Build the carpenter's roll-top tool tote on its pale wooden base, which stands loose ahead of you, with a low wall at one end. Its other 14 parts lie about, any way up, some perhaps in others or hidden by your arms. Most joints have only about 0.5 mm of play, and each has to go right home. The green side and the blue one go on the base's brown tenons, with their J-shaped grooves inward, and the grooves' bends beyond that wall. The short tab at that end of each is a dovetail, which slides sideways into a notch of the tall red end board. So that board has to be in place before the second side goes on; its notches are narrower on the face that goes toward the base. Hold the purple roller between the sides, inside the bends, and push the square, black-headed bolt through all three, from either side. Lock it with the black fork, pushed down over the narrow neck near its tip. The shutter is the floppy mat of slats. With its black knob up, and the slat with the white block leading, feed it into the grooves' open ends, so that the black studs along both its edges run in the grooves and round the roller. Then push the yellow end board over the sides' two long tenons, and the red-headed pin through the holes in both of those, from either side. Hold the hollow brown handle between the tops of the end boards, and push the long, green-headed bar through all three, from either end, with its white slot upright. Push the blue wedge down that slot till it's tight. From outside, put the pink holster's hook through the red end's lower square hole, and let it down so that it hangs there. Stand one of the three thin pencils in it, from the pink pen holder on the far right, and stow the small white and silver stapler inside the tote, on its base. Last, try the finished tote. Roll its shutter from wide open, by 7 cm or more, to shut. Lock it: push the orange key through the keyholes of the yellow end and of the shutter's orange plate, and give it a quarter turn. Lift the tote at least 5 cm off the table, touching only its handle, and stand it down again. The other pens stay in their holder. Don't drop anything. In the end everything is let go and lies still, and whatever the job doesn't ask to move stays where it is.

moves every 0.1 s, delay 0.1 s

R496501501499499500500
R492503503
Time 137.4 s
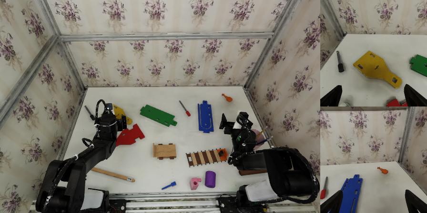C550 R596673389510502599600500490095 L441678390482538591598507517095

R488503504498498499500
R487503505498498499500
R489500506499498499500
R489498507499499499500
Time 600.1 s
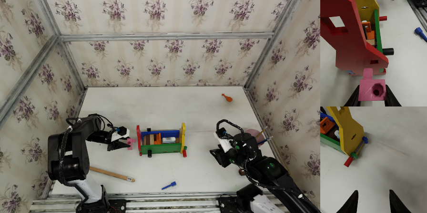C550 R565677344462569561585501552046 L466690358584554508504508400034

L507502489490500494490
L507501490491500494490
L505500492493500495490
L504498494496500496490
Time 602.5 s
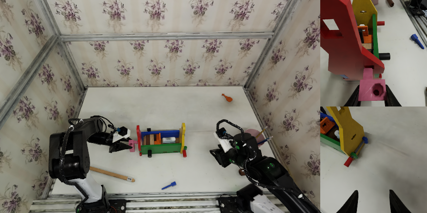C550 R565677344462569561585501552047 L468690356586550505505502400034

hold
L500500499499500501490
L500501498498501501490
L500501498
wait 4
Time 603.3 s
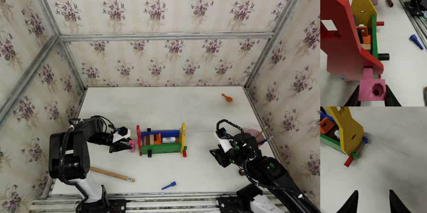C550 R565677344462569561585501552047 L468690355586550504505500400034

hold
hold
hold
hold
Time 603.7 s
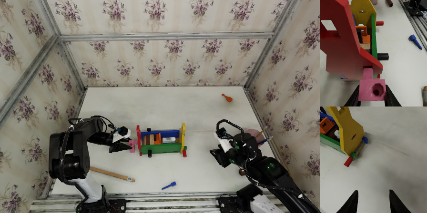C550 R565677344462569561585501552047 L468690355586551504504500400034

hold
hold
L501501501
L503501501
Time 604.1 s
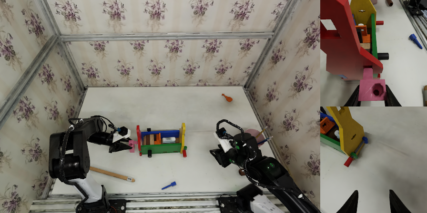C550 R565677344462569561585501552047 L468690355586551503504500400034

L504500501501499499490
L504500501
L506500502
L509499500
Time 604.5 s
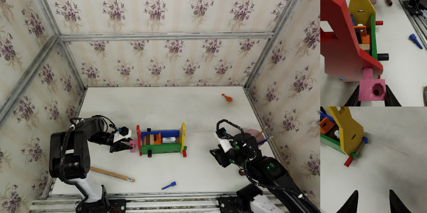C550 R565677344462569561585501552047 L469690356586551503503500400034

L511498500
L512499500
L510499500
L508499500501499498490
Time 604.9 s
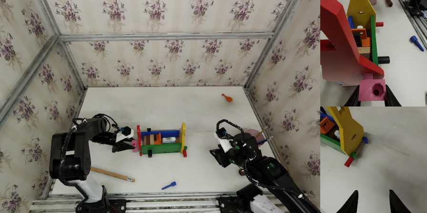C550 R565677344462569561585501552047 L472690356586551503503500400034

L507499500
L506499500
L504499500
L502498500
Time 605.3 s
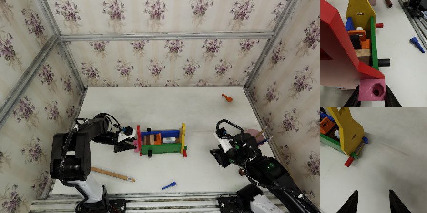C550 R565677344462569561585501552047 L474690356586551502503500400034

L502498500
L502498500
L502498500
L502497500
